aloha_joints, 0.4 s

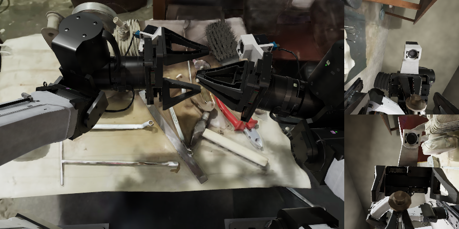R joints 2 56 25 26 -69 90, 243 -63 247, 32 95 -3, -11 1 -99, 6. L joints -24 87 39 43 64 -94, 269 -57 226, 3 -100 -4, 14 -3 99, 91. Camera 22 2 569, 43 -3 -90, -4 -100 2
[-0.424, 1.519, 0.683, 0.753, 1.121, -1.642, 0.96, 0.037, 0.982, 0.437, 0.452, -1.208, 1.578, 0.06]

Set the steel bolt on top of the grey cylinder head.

[-0.438, 1.480, 0.757, 0.684, 1.099, -1.645, 0.11, 0.034, 0.980, 0.435, 0.448, -1.203, 1.578, 0.00]
